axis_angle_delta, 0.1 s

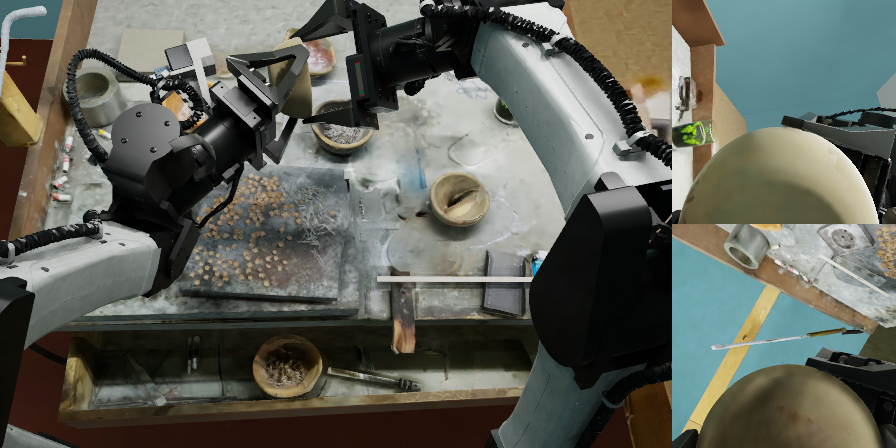R 411 -7 241, 13 86 -50, -86 -15 -48, 86. L 401 8 246, 71 -70 9, -17 -4 98, 93. Camera -3 -1 703, 45 -6 -89, -3 -100 6

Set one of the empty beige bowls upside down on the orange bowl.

right position: 0.0 0.0 0.0; rotation: 0.18 -0.98 -0.01 0.1; gripper: 7.5
left position: 0.1 0.0 -0.2; rotation: 0.27 0.95 0.14 0.5; gripper: 8.6
